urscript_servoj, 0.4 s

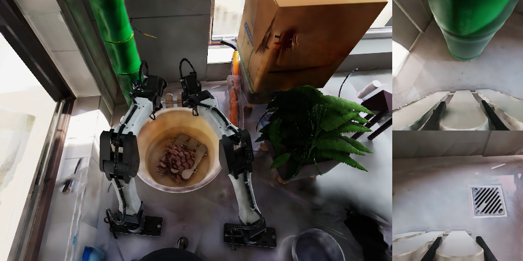R joints 31 131 121 -38 15 17, 540 49 164, 69 10 -72, 14 -99 0, 38. L joints -4 107 91 -45 -25 -38, 462 254 165, 47 38 -80, 63 -77 0, 39. Camera -149 -14 961, 54 4 -84, 9 -100 1
servoj([0.5400, 2.2899, 2.1164, -0.6711, 0.2682, 0.2960]) # right
rq_move(151) # right
servoj([-0.0756, 1.8689, 1.5825, -0.7880, -0.4308, -0.6557]) # left
rq_move(150) # left

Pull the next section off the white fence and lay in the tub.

servoj([0.4574, 2.2067, 2.0872, -0.6856, 0.2356, 0.2366]) # right
rq_move(187) # right
servoj([-0.0626, 1.8538, 1.5706, -0.7805, -0.4471, -0.6449]) # left
rq_move(188) # left
